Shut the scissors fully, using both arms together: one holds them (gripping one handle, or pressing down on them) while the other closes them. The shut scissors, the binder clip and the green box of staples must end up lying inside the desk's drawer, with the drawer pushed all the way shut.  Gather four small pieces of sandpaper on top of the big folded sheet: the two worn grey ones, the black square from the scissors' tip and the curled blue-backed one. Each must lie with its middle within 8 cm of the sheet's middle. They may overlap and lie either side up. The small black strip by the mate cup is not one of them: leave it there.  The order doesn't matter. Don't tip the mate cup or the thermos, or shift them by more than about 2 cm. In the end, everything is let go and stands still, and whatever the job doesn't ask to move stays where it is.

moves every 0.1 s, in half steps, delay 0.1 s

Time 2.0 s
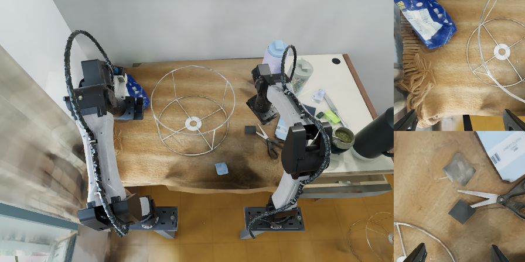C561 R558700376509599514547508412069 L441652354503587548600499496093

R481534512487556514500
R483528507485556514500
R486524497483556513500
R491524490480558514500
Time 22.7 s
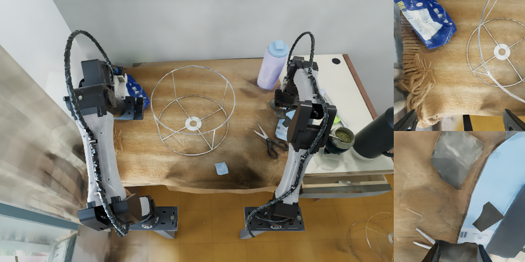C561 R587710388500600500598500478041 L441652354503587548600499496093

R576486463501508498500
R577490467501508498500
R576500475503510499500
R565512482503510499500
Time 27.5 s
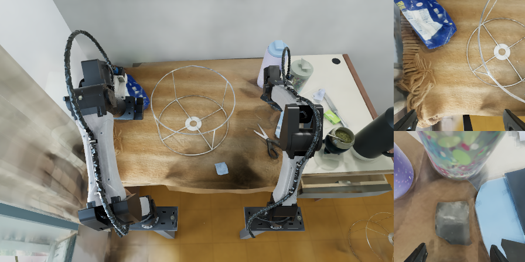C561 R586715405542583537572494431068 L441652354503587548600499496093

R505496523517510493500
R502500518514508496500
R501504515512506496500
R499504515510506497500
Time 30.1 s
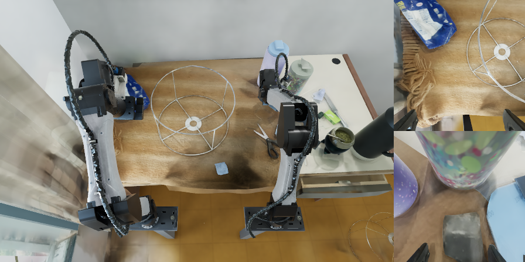C561 R586719410548577543567499426064 L441652354503587548600499496093

R500544487493496502500
R499546485491496501500
R499548485491496501500
R498548482491496501500
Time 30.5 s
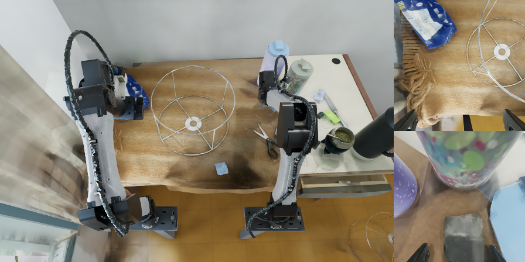C561 R586721410548576544567500426064 L441652354503587548600499496093

R498548482491496501500
R498544482491496501495
R499538485493496502495
R499532485493496502494
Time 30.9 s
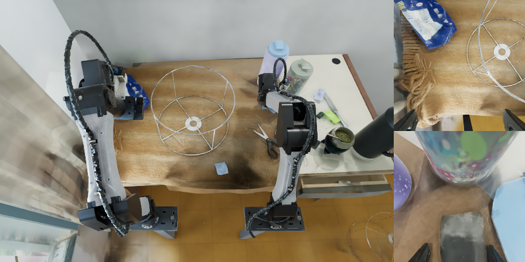C561 R586724410548576544567500426061 L441652354503587548600499496093

R499530485491496501494
R501528485491496501494
R501528485491498501494
R498526487493498502494
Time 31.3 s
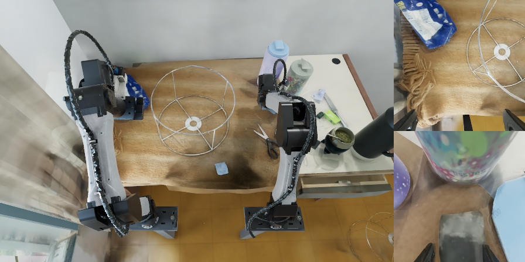C561 R586725409548576544568500426052 L441652354503587548600499496093

R498522489493498502494
R498522489493498502494
R496520488493498502494
R496520486490498503494
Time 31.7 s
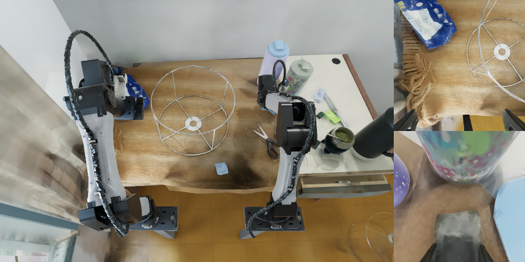C561 R586725410548575545568500427043 L441652354503587548600499496093

R496520486490498503494
R496520486492498504494
R498518489493500502494
R498518489493500502494
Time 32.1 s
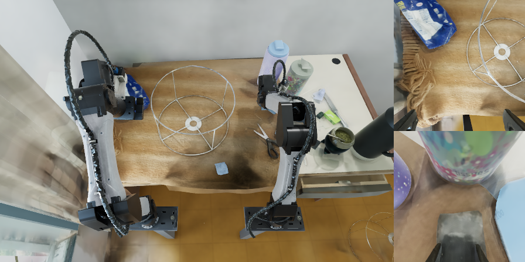C561 R586725410548575545569500427035 L441652354503587548600499496093

R498518487493500502494
R498518487493500502494
R498518487493500502494
R498518487493500502494
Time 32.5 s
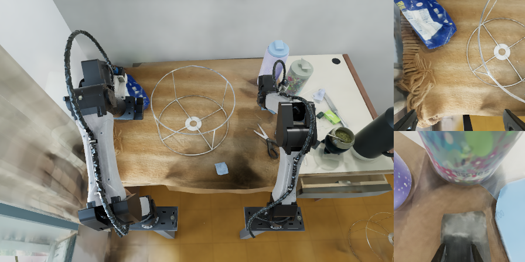C561 R586725410548575546569500427026 L441652354503587548600499496093

R498516487493500502494
R498516487493500502494
R498516487493500502494
R498516487491500501494
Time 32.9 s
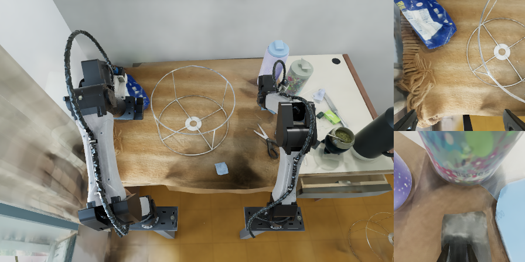C561 R586725410548575546569501427018 L441652354503587548600499496093

R498516487491500501494
R499516485491500501495
R499518485491500501495
R499516485491500501495
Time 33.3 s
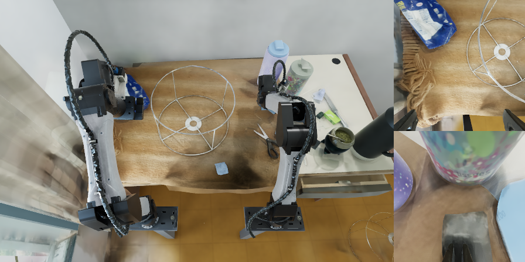C561 R586725410547575546569501427009 L441652354503587548600499496093

R499518485491500501495
R500518483491500501500
R500518483489500501500
R500516483489502501500
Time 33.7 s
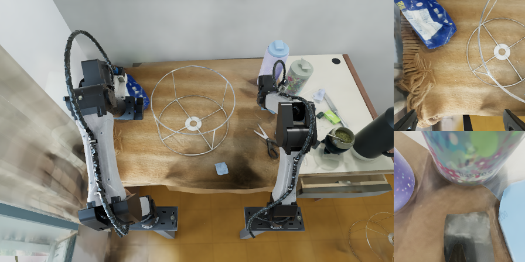C561 R586725411547575547569502428000 L441652354503587548600499496093

R503490503489502501500
R509462524489500501500
R511450517491500501540
R514440507499500502540
R511442499506502500540
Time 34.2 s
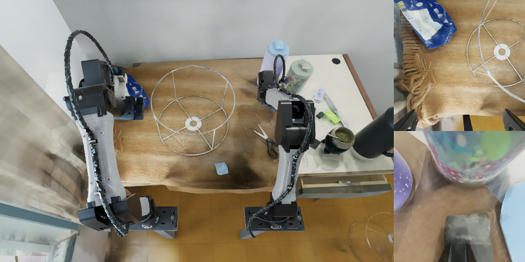C561 R587725411546579540569496428028 L441652354503587548600499496093

R501440503511500499525
R498442506513500498516
R499442510515500499500
R499442516516500497500
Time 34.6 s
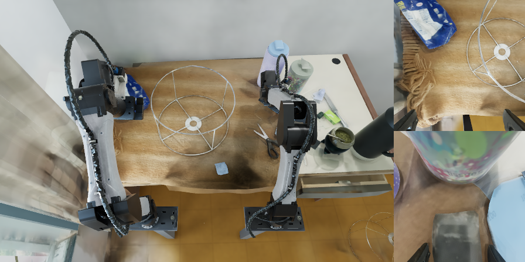C561 R588725409546581537568494427063 L441652354503587548600499496093

R499442516516500497500
R498442518516500497500
R498442518516500497500
R500444519516500497500
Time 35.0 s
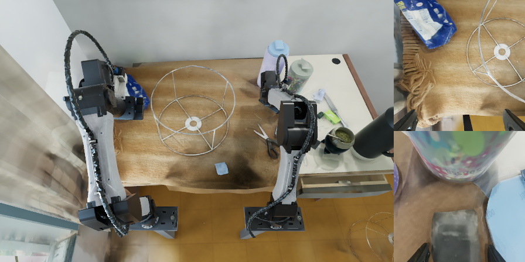C561 R588725408546581536568494427063 L441652354503587548600499496093

R499448523518500498500
R499458521516500497500
R502472520511500498500
R504488514507500498500
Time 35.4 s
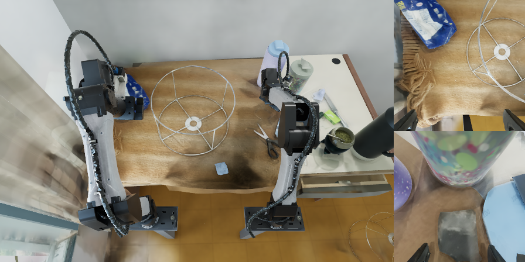C561 R587719409546579540569497427063 L441652354503587548600499496093

R505496510
R504496508
R504498506
R505498504
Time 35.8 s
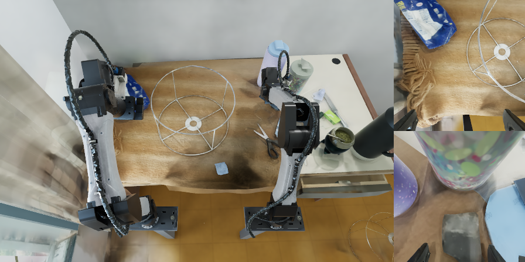C561 R587718410546578542569498428063 L441652354503587548600499496093

R504498501
hold
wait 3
R503518499496500501505
R501532496491498501505
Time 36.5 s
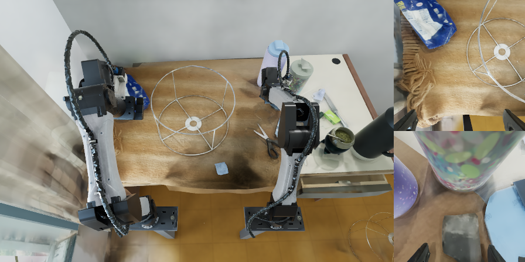C561 R587718410546578542569498428063 L441652354503587548600499496093

R500538494489498501500
R500548494489498501500
R499556491491498501500
R500550494491498501500
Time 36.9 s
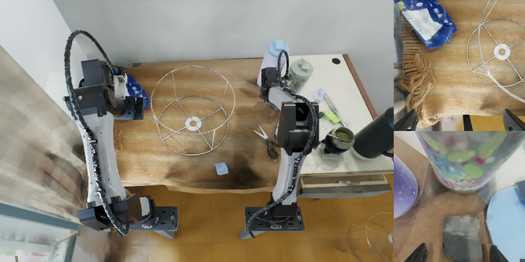C561 R587718410546578542569497428068 L441652354503587548600499496093

R499548489493498502500
R498552482491500501500
R497556478491500501500
R498560476489500502500
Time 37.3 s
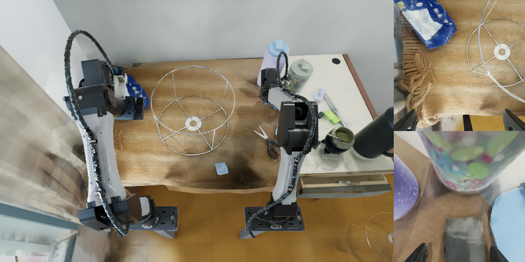C561 R587720411546577543570498428068 L441652354503587548600499496093

R500558477489500502500
R501552479490500503500
R499550478490500503500
R497548478490500503495
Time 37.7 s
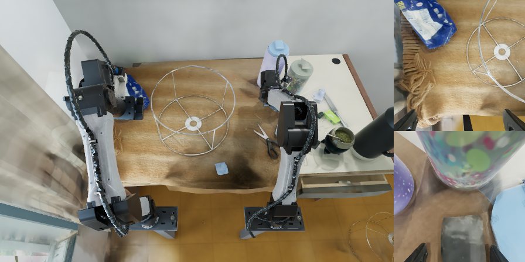C561 R587722410546578543570498428068 L441652354503587548600499496093

R496546480490500503495
R497544478490500503494
R499544478490500503494
R499542478490500503494
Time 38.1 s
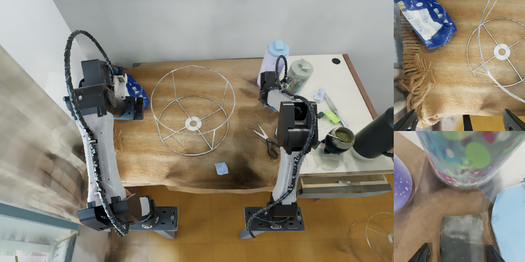C561 R587723410546577543570498428061 L441652354503587548600499496093

R498540480490500503494
R496538482490500503494
R496540482490500503494
R497536484491500501494
